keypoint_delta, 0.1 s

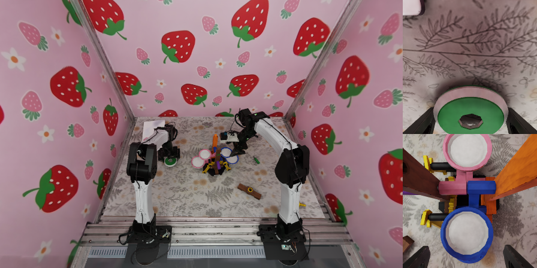R 152 734 495, -49 87 -8, -11 2 99, 82. L -194 867 503, -1 100 -6, 99 2 14, 79. Camera 886, -1 78 63, 100 1 0

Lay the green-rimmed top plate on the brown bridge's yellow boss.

R500500500500500495499500504 L500480506498498513507502515
